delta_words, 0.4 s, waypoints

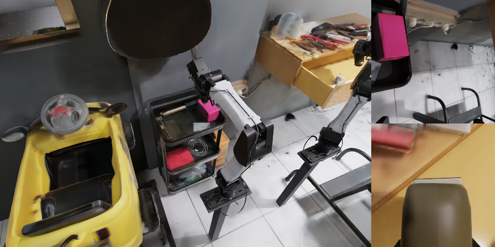R 895 577 1038, 24 65 72, 94 2 -33, 50. L 123 596 742, 33 64 69, 79 -59 17, 66. Camera 912, 0 73 68, 100 0 0

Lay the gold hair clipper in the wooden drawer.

R right 5 up 10 away 3 tipaway 2 cw 1 tipright 1 close 41 L right 2 near 7 tipnear 1 open 1
